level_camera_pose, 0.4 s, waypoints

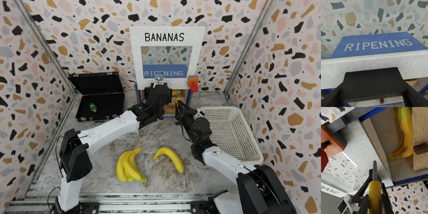R 94 522 455, -35 -10 93, -42 91 -6, 19. L 0 496 531, 6 23 97, 100 2 -7, 82. Camera 795, 1 77 64, 100 -1 0
R523631364465490593458591494019 L500624383506523597600502493082

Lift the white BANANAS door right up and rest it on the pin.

R524626365466485593457590498000 L500603384508508599600501492041
